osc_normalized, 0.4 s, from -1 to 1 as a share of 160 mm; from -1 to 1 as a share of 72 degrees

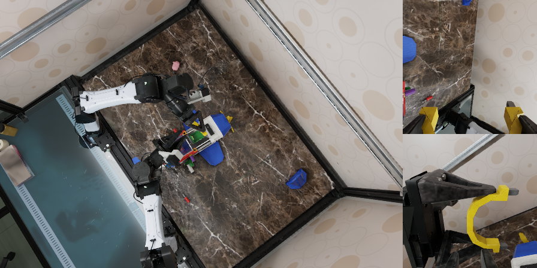R 289 5 336, 99 14 1, 12 -82 -55, 21. L 360 3 327, 12 -83 -54, 7 -54 84, 82. Camera 262 -157 1346, 9 12 -99, 81 -59 0

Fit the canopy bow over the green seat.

[-0.025, -0.118, -0.005, -0.001, 0.000, 0.000, 0.53, 0.000, 0.000, 0.000, 0.000, 0.000, 0.000, 0.11]
